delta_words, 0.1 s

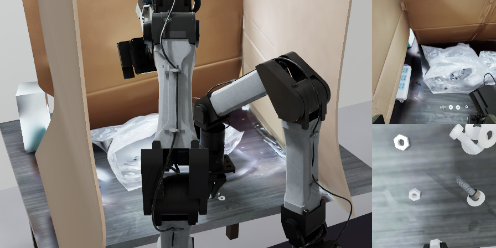R 59 800 1071, -1 100 2, 96 1 26, 10. L -77 421 998, -33 54 77, 92 0 39, 92. Camera 844, 0 49 87, 100 0 0

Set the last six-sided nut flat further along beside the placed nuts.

R left 8 down 17 near 13 tipnear 1 cw 9 tipright 1 close 10 L right 0 tipaway 0
